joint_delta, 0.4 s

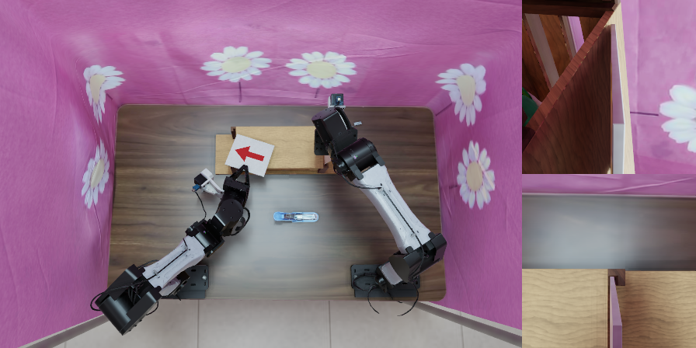R joints 32 101 101 -64 15 28, 379 -127 223, 49 0 -87, 0 -100 0, 3. L joints -47 73 24 27 -26 -101, 299 101 141, 89 -31 -34, 32 -11 94, 3. Camera 82 57 1314, 17 0 -99, 0 -100 0

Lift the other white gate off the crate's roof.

R501502503499501502497 L470527502514388456498
